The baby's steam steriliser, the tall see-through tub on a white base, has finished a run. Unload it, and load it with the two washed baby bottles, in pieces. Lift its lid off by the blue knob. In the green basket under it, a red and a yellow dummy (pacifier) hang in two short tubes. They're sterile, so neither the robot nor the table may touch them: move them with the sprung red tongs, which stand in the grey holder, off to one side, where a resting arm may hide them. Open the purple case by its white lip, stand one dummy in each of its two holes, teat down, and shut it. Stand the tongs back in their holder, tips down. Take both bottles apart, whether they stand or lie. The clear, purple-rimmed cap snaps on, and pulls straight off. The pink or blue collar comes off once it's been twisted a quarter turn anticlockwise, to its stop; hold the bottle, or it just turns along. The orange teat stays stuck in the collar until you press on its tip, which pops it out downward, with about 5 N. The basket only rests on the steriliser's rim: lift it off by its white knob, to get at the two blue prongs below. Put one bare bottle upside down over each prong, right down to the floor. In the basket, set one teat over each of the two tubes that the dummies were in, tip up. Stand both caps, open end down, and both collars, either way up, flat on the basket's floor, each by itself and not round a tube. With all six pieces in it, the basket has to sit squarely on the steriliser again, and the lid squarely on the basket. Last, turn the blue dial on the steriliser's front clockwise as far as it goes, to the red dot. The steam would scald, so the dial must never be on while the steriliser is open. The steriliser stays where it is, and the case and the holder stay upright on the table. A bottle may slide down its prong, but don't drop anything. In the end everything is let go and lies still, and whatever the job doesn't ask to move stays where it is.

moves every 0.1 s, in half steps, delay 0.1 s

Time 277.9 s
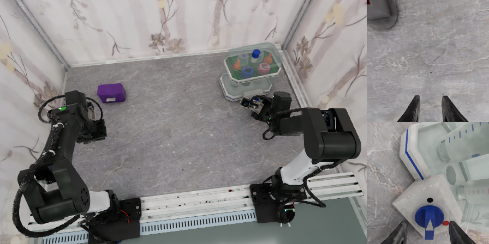C563 R575714382483558579535428560053 L411700335497599516597499525027

R497500504
R497496502
R498496501
R498496501
R498496501
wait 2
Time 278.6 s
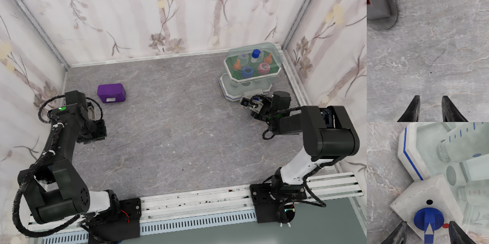C563 R575715383483558580535428560053 L411700335497599516597499525027

R497498499499502503460
R497498499499500503460
R497500499498500501471
R500500500500500500491
R499500498500500500495
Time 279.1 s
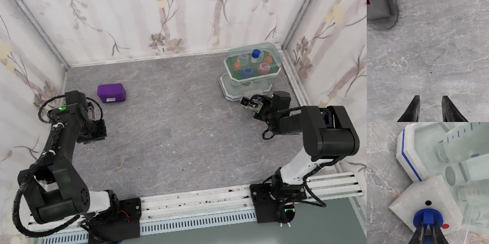C563 R574714383483558580537429559011 L411700335497599516597499525027

R499500498499500498495
R499500498499498498495
R499500498496514521490
R499500498490528543490
R499500498486544565490
